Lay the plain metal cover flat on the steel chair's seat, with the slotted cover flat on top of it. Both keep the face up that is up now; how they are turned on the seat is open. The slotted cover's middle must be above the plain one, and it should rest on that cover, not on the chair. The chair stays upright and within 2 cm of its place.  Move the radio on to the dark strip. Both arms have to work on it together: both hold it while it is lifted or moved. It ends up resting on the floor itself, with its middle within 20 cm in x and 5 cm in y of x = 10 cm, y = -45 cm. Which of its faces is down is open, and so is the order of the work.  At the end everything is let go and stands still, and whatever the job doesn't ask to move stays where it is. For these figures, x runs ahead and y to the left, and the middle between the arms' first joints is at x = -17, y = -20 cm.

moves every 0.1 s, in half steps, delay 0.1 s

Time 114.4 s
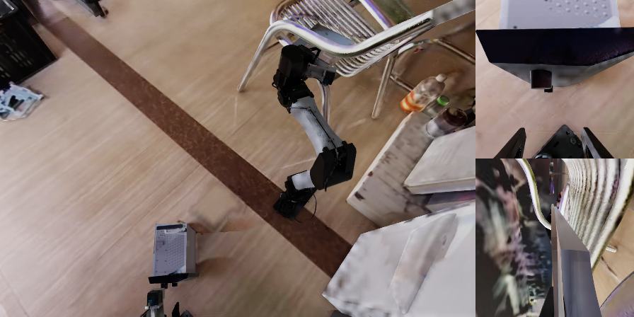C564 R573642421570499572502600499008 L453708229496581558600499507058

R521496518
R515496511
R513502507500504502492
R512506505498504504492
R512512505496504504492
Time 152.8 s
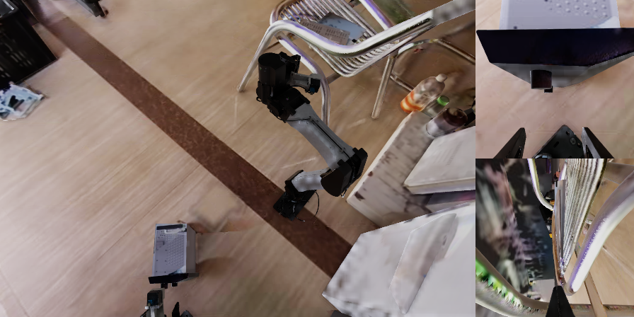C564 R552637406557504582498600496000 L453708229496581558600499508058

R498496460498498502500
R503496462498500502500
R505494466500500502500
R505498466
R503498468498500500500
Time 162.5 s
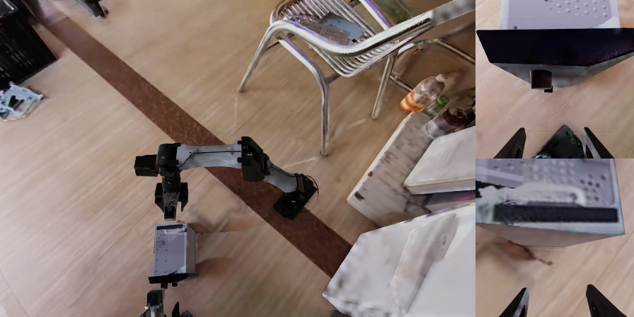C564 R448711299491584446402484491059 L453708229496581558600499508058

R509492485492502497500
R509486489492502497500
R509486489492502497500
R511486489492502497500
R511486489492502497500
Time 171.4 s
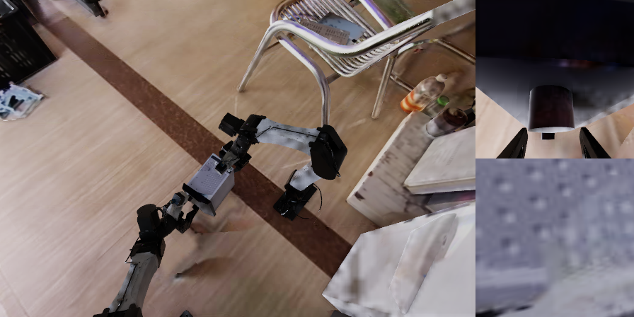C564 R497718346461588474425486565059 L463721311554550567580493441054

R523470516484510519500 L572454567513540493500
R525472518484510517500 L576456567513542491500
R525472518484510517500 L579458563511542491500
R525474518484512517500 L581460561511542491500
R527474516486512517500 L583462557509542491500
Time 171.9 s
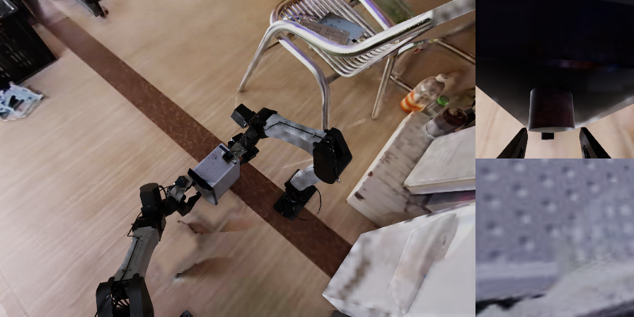C564 R503717355456587479434485574059 L465720325562550560572493431054

R527476516486512517500 L586464554507544489500
R526476518486512517500 L590466550505544488500
R526478520487514515500 L590466548505544486500
R526478520489514515500 L594470544503542486500
R525478516489514515500 L593468540503540486500
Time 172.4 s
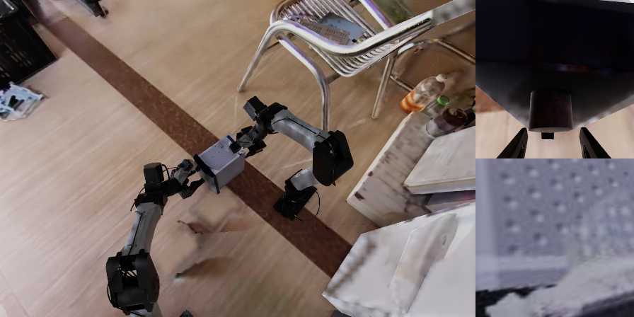C564 R510717363452586485445484582059 L468720339570550552563493423054

R523480514489512513500 L593466534503538488500
R514480501489506513500 L589466516503534488500
R510482497489504513500 L588468508505530488500
R507482495489502511500 L586468504505528486500
R507482495489504511500 L586468506507528487500
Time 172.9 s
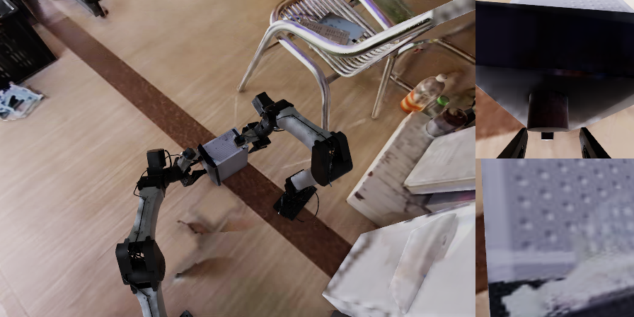C564 R514716368450586488451483585059 L469719347573550547558494418054

R507482493489502511500 L586466508509526487500
R505482490489500511500 L584464505511526487500
R503482488489498511500 L584462505513524487500
R501484486489498511500 L584464499511524489500
R503484488489498509500 L579464495511522489500
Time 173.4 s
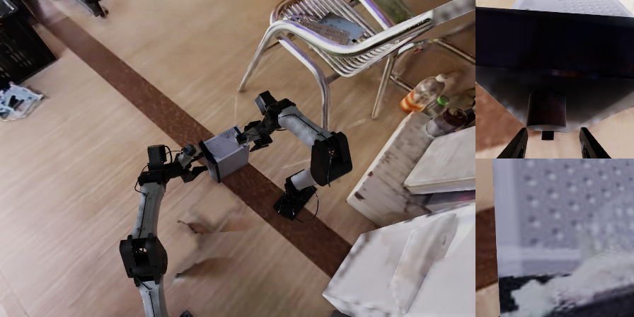C564 R515716369449585489453482586059 L470719350574549547556495417054

R507484491489500509500 L575462493511522489500
R510484495489502509500 L569462492513520489500
R510484495489502509500 L571462492513520489500
R508484495489502507500 L569464492511520489500
R507486495491502507500 L569464488509520489500
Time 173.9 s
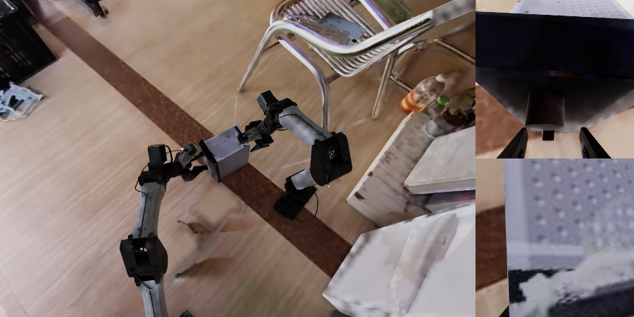C564 R516716369448585489452482586059 L470718351574548547555496417054

R507486495491502507500 L569464488507520489500
R507486495492502505500 L569464488507520489500
R505486494492502505500 L569464488507520489500
R504488496493502505500 L565466488507520489500
R502490498496502504500 L563466487507520489500
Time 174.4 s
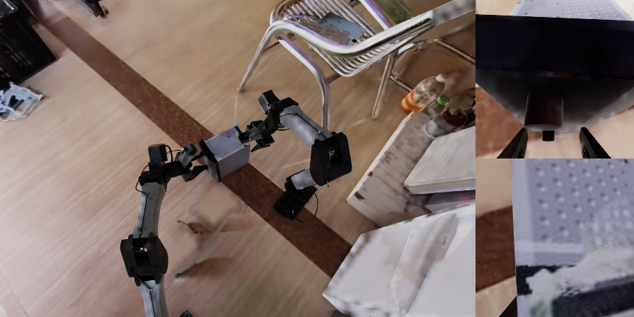C564 R516715368447584487453484587059 L471718351574548547555497417054

R500494500 L561468487507520489500
R496494500 L558468485507518489500
R494496499 L554468485505518488500
R494496499 L554470485505518488500
R494496499 L554470485505518488500
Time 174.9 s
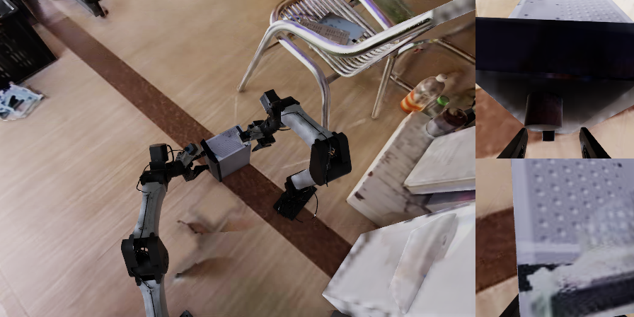C564 R517715368446583486454485588059 L471718351574548547555497417054

R494496499 L554470485505518488500
R494496499 L554468485505518488500
R494496499 L554468485505518488500
R494496499 L554468485505518488500
R494496499 L554470485505518488500
R494496499 L554470485505518488500
R494496499 L554470485505518488500
R500500500500500500500 L500500500500500500500
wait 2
L504498498
R507498507 L495496492
R517498512 L483496486
R525496516 L476494480
R534498521 L466492473
R546498528503502494500 L447478459
R554500531503504488500 L432468448494500497500
R554506527502506482500 L432464448490498497500
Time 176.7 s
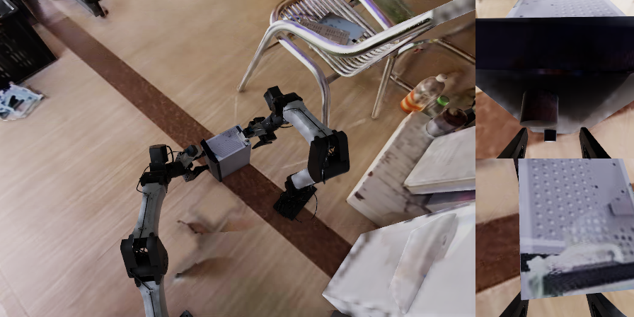C564 R517710370440578483453482586059 L471718351575546548553502415054

R566490528502506480500 L413450436488496497500
R578470531500506478500 L392444428486494499500
R572478526500506478500 L401462433484492499500
R559502509496504476500 L422478447482492498500
R547530492492502475500 L452494458482494498500
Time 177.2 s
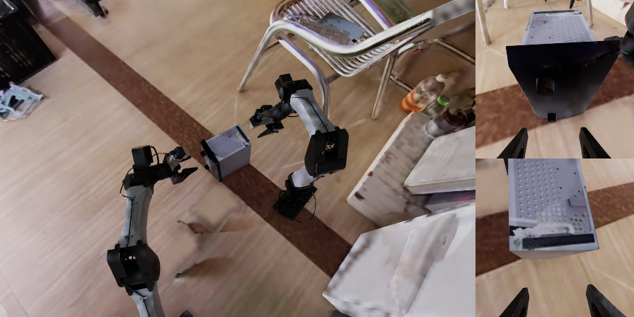C564 R523701377437577487455477586059 L462708345576544548552504415054

R545534496492504473500 L465504463482494496500
R542534502496506476500 L467502467482494496500
R542532504496506476500 L467502469484494497500
R540532505498506476500 L472502471484496499500
R536530505500504476500 L476500476486494499500
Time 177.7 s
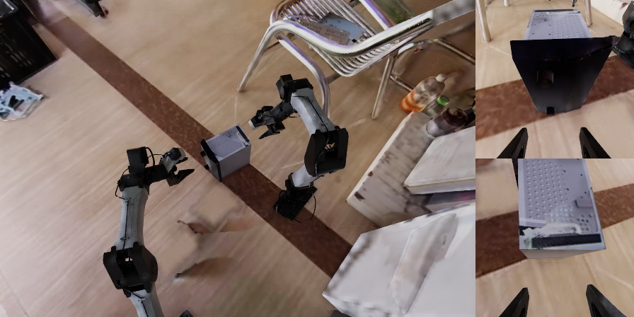C564 R524701375438577484454481587059 L459707343576545547552502415054

R530526503500502480500 L483502482490496499500
R524522500500502482500 L495504490492498499500
R518516502501502486500 L501508494
R512510501501502492500 L502510498
R506504501 L502508502
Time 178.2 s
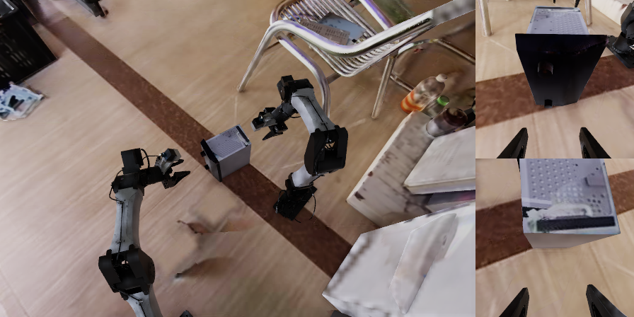C564 R528704376445582485453485587059 L457706340575547547554498416054

L502506504
L500504504
R498496502 L500506504
R498496502 L502506504
R498496502 L500504504
R498496502 L500504504
R498496502 L500506504
R498496502 L500506502
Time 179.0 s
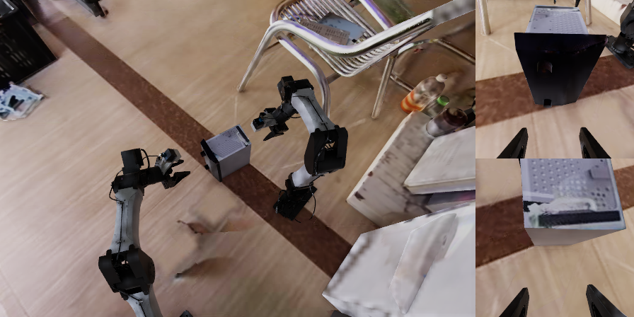C564 R528705375446583485454486587059 L457706340575547547554498416054

R498498502 L500508502
R498498502 L500508502
R498496502 L500508500
R498496500 L500508500
R498496500 L498508500
R498498500 L500508500
L500508500
L500506500
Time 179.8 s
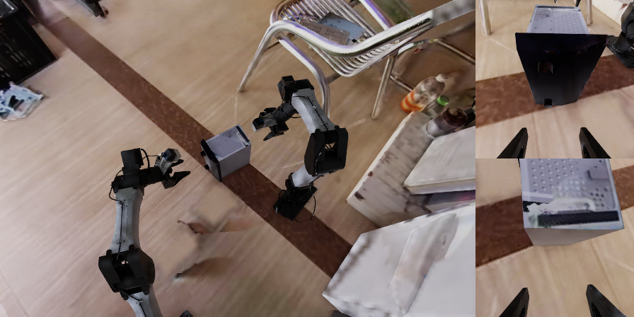C564 R528705376446583485454485587059 L456706340575547547554498416054

L500504500
hold
hold
hold
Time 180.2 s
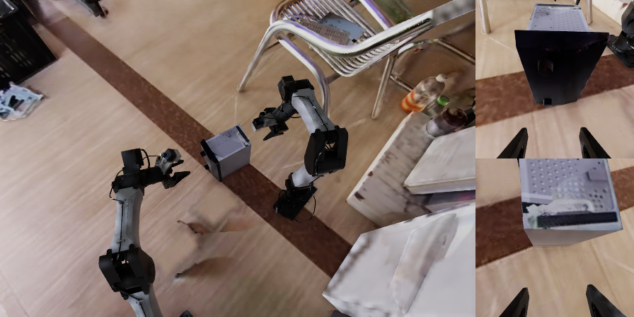C564 R528705376445582485454485587059 L456707340575547547554497416054

done
